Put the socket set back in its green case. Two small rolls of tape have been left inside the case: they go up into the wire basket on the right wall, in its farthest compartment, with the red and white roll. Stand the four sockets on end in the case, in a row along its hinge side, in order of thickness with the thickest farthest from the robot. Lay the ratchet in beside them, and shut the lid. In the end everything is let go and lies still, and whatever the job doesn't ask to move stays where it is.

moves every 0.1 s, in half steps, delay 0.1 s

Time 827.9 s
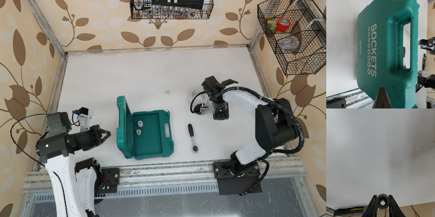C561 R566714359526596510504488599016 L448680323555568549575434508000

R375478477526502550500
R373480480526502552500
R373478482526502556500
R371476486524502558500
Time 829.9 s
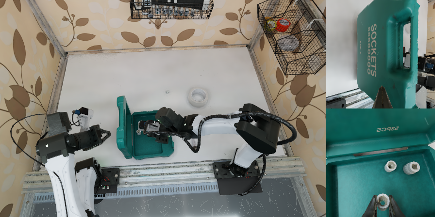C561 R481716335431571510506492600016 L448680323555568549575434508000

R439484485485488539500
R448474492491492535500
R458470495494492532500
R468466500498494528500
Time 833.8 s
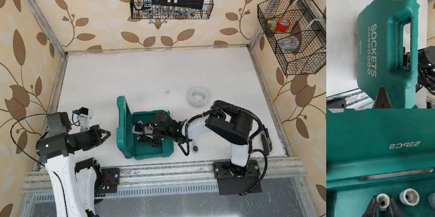C561 R471722334418557500500500600016 L448680323555568549575434508000

R504512498
R502510498
R502510498
R502510498
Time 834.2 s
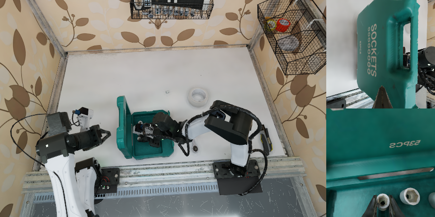C561 R471723334418557500501500600016 L448680323555568549575434508000

R504510498
R504510498
R504510498
R504510498
R504510498
R504510498
R504508496
R504508496498498496514
R504508496498498496513
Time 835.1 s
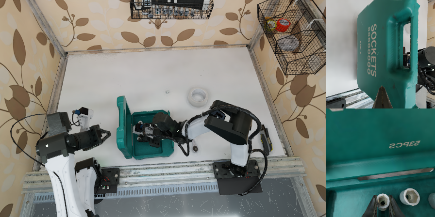C561 R471723334418557501501500600020 L448680323555568549575434508000

R502504498500498498509
R496486502
R496486502
R496486502
R498466502
R500448502
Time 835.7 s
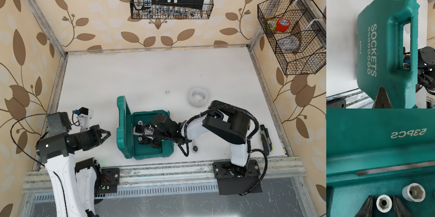C561 R472726333420560500501501600028 L448680323555568549575434508000

R502430502
R498416504504498506500
R496414504504498506500
R496416506502498506500
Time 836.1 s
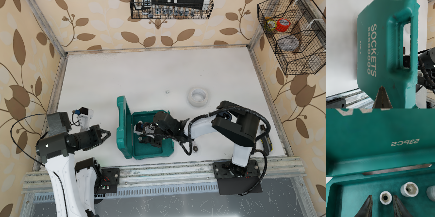C561 R473718333420560500501501600028 L448680323555568549575434508000

R501434512496506504500
R507452519490512501500
R512464527482520499500
R517468537478528496500
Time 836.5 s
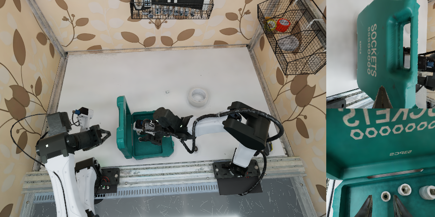C561 R475713333422562500503505600028 L448680323555568549575434508000

R517460547474536498500
R516456553472540498500
R514458557468544496500
R516464559468546496500
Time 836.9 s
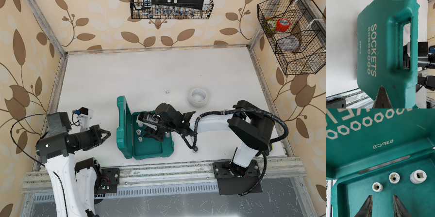C561 R479712339426567504521518596028 L448680323555568549575434508000

R516468557466548493500
R518472555466548493500
R516472557466548493500
R516474559469548492500
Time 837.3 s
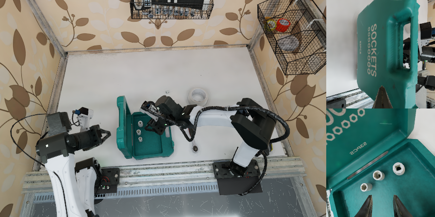C561 R482710346431572508542531585028 L448680323555568549575434508000

R516482557467550489505
R516490555467550489505
R518502553465550487500
R522506556465550487500
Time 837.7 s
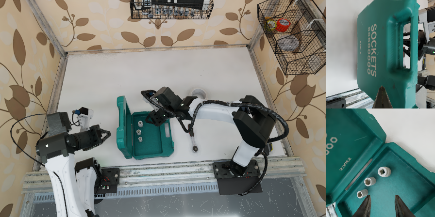C561 R484708354437577512561540568032 L448680323555568549575434508000

R520502556465550487500
R520500556467550487500
R518500553467550487500
R520502552467552487500
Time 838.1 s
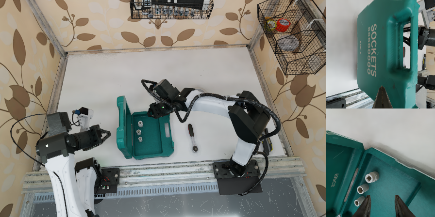C561 R486708361445582512577545545032 L448680323555568549575434508000

R522504552467552487500
R524504550467552487500
R524504550467552487500
R524504550467552486500
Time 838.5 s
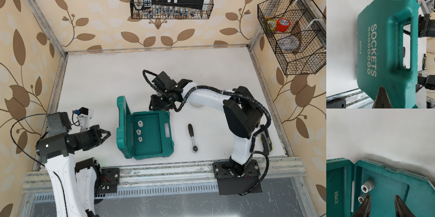C561 R488709368452587510587545519032 L448680323555568549575434508000

R526504548467552486505
R529506546467552486505
R531508542467552486500
R531510542467552486500
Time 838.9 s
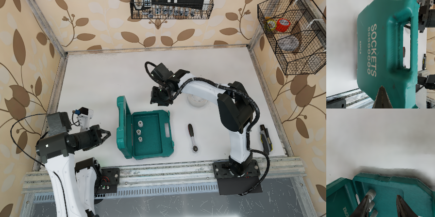C561 R490709375460591507591541491036 L448680323555568549575434508000

R531512542467552486500
R533512541467552486500
R535512539467554486500
R536512535467554486500
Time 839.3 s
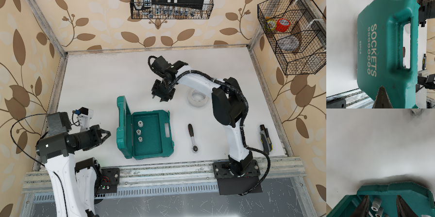C561 R493710382466594503587533464036 L448680323555568549575434508000

R536512533467552486500
R534512533467552486500
R536512531465552485500
R538514529465554485500
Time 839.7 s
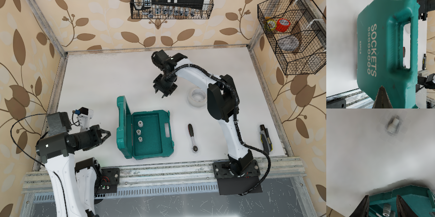C561 R496711389471596498577522441036 L448680323555568549575434508000

R538514523465552485500
R539514517467550487500
R535514513469546488500
R531512508471540490500
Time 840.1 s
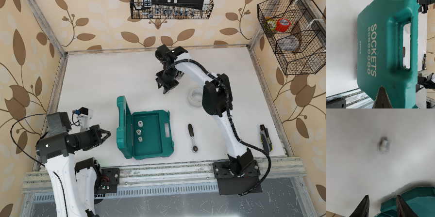C561 R500712395474596493562511422037 L448680323555568549575434508000

R528512506475534490500
R526512500477530492500
R525510494481522493500
R521508494484518493500
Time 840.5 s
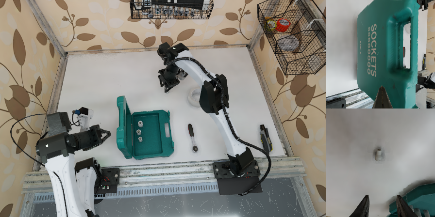C561 R502713397475596489551503414037 L448680323555568549575434508000

R514506495488512495500
R512506497492508495500
R512508497492506495500
R512508497492506495500
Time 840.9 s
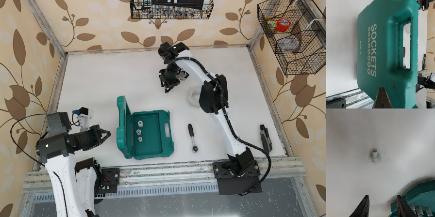C561 R502713397476596488548501412037 L448680323555568549575434508000

R510508499494504498500
R508504499
R504500498
hold
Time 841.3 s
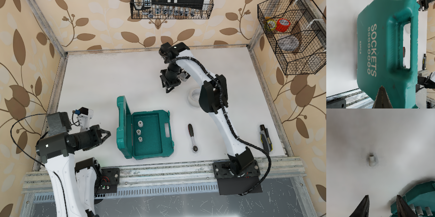C561 R504714397477596486546498411037 L448680323555568549575434508000

hold
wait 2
R505516512495498508500
R512532525493498516500
R515544535490498521495
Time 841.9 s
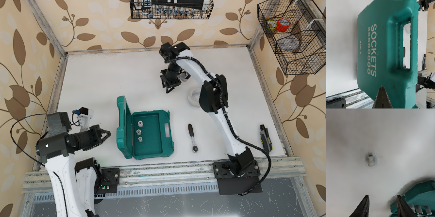C561 R504715397474595484546497411037 L448680323555568549575434508000

R515544541490496523495
R507538535494492522495
R497526520499490518500
R496516504499490510500
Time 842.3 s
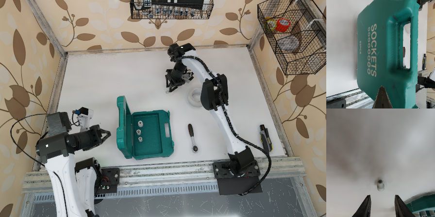C561 R509724404466592479544496410031 L448680323555568549575434508000

R492506499503492508500
R490508501504494506500
R492512501504494504500
R489498509510494507500
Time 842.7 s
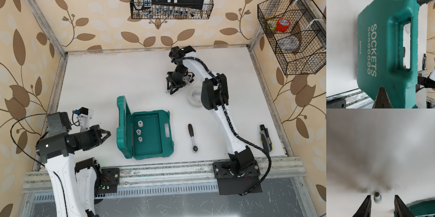C561 R509726402466591476545494411031 L448680323555568549575434508000

R489500509508494507500
R491502507508496505500
R491496509510496505500
R491498507508496505500
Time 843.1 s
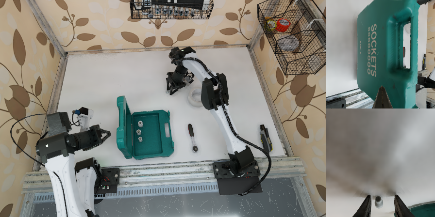C561 R508728403465590476546494411031 L448680323555568549575434508000

R493500508508496503500
R493500508508496503500
R493500508508496503500
R495500508508496503500
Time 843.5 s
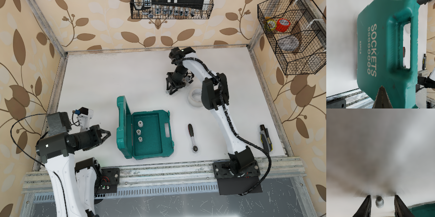C561 R508728403464590476546495411031 L448680323555568549575434508000

R495500508508496501500
R496500506508496501500
R496500506506496500500
R496498506506496500500
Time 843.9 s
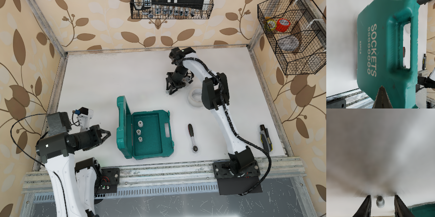C561 R508728403463590477546496411031 L448680323555568549575434508000

R496498506
R498498502
hold
hold
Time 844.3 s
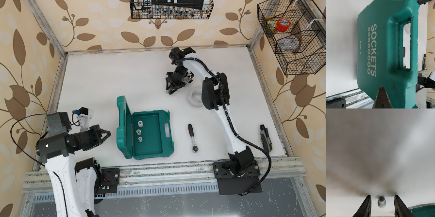C561 R507728404463590478547498412031 L448680323555568549575434508000

hold
hold
hold
R502498498498500500495
R502498498498500500495
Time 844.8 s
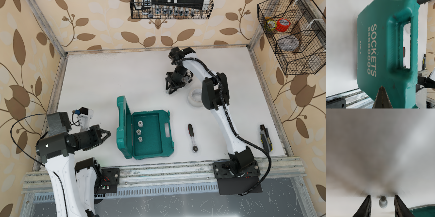C561 R507728404463590479548499412029 L448680323555568549575434508000

R502498496498500500492
R502498496498500500492
R502498496496500500492
R502498496496500500492
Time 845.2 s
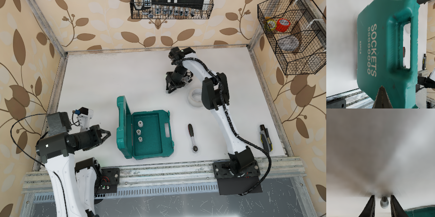C561 R507728404463591479548499412019 L448680323555568549575434508000

R502498496498500500492
R500502498498500500493
R500504500498500500495
R500504500498500500495
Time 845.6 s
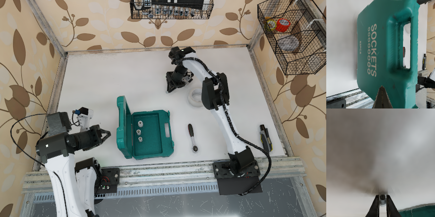C561 R508727404464591479548498412008 L448680323555568549575434508000

R498504502500500500495
R498508500500500500495
R500508500498500500495
R500508500498500500506
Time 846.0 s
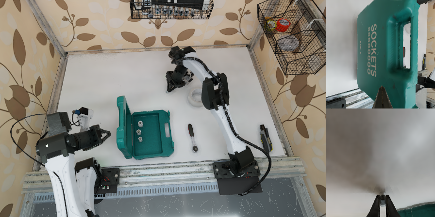C561 R508727404464591479548498412008 L448680323555568549575434508000

R500486500
R500458500
R489450491506494500500
R477452480512486501500
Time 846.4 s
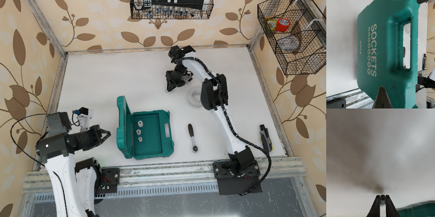C561 R507724405463591480548500412008 L448680323555568549575434508000

R466456465516478499500
R454436470526470504500
R445414480539466511500
R447410482543462513500
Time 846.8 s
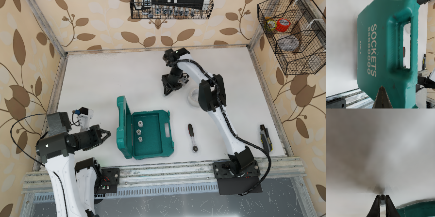C561 R501724396469592476560500420008 L448680323555568549575434508000

R455418479543460515500
R455428483545458519500
R461440479543458521500
R463444481542458525500
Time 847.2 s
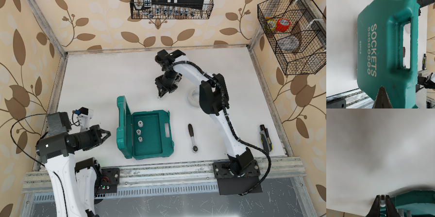C561 R496719388469593481575512435008 L448680323555568549575434508000

R463446483544456529500
R463446483544456531500
R465448483544454531500
R463446485542454533500
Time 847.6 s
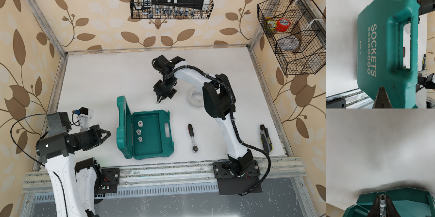C561 R494718381466593485586524454008 L448680323555568549575434508000

R463448483541452535500
R465448479539452537500
R466448475537452537500
R466446475537452537500
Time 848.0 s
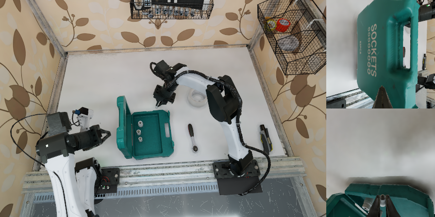C561 R493718375460591486590537478008 L448680323555568549575434508000

R464444475539450537500
R466446473539450537500
R468446472539450537500
R468448470537450539500
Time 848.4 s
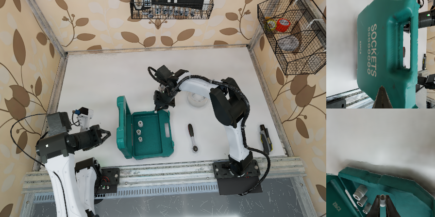C561 R491718368454588486588547503008 L448680323555568549575434508000

R470448470537450539500
R468448470537450539500
R468448468539450539500
R466448465539452539500
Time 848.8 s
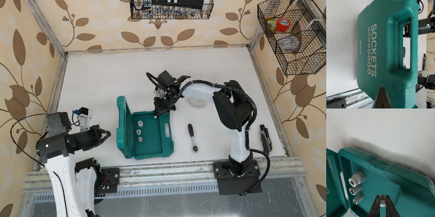C561 R490718361448584484579554528008 L448680323555568549575434508000

R466448465539452539500
R466448465539452541500
R466450465541452541500
R467450463541452541500
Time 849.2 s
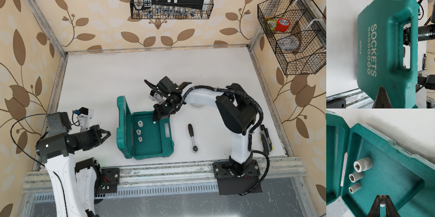C561 R489718354444581482564557551008 L448680323555568549575434508000

R463448463541452541500
R461446463541452543500
R463446463541454543500
R465446461539454543500
